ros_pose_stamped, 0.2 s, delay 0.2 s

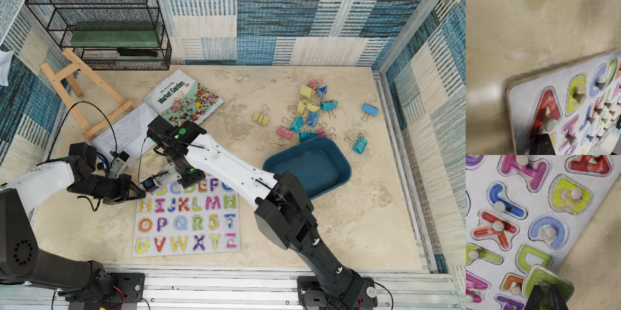R 288 108 62, -3 19 -98, 84 54 8, 8. L 248 243 18, 3 -65 -76, 6 -76 65, 0. Camera 47 -41 791, 40 2 -92, 2 -100 -1
right_pose: {position: {x: 0.2884, y: 0.1077, z: 0.0623}, orientation: {x: -0.475, y: -0.875, z: -0.077, w: 0.060}}
right_gripper: {position: 0.0080}
left_pose: {position: {x: 0.2481, y: 0.2432, z: 0.0181}, orientation: {x: 0.938, y: 0.034, z: 0.003, w: 0.345}}
left_gripper: {position: 0.0000}

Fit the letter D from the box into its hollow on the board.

right_pose: {position: {x: 0.2783, y: 0.1057, z: 0.0310}, orientation: {x: -0.457, y: -0.885, z: -0.052, w: 0.076}}
right_gripper: {position: 0.0000}
left_pose: {position: {x: 0.2425, y: 0.2515, z: 0.0056}, orientation: {x: 0.949, y: 0.038, z: -0.008, w: 0.312}}
